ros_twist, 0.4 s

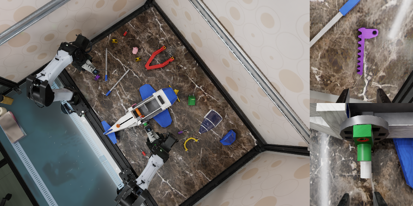R 252 -140 67, 1 56 -83, 100 -8 -4, 29. L 182 404 111, 1 0 -100, -97 -26 0, 32. Camera 262 -157 1346, 9 12 -99, 81 -59 0

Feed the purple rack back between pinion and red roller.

right_twist: {linear: {x: 0.000, y: 0.000, z: 0.000}, angular: {x: 0.00, y: -0.01, z: -0.01}}
right_gripper: {position: 0.029}
left_twist: {linear: {x: 0.000, y: 0.000, z: 0.000}, angular: {x: 0.00, y: 0.00, z: 0.00}}
left_gripper: {position: 0.032}
